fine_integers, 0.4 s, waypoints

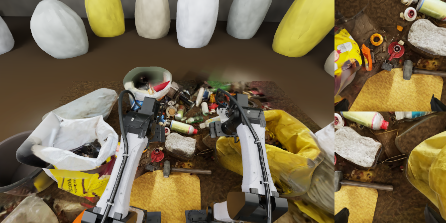R 300 -209 297, 42 1 -91, 4 -100 1, 83. L 274 114 312, 45 0 -89, 2 -100 1, 92. Camera -99 65 849, 70 -5 -71, -4 -100 3
30012,-20938,29675,-30665,-570,-6712,8252,27416,11409,31244,30474,331,7295,9180

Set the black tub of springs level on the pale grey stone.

44507,-24293,25904,-33914,151,-6391,5315,27416,11409,31245,30474,331,7295,9180
